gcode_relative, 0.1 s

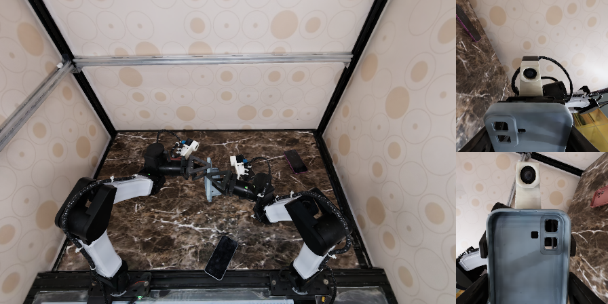R 295 -4 220, 31 95 9, 31 -1 -95, 79. L 331 11 231, -2 -100 -3, -33 -2 94, 74. Camera -133 -62 885, 64 0 -77, -1 -100 0

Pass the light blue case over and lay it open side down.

T1 G91 G1 X0.1 Y0.0 Z0.5 A0.0 B0.2 C0.0 S94.1
T2 G91 G1 X0.0 Y0.0 Z0.0 A0.0 B0.0 C0.0 S61.9
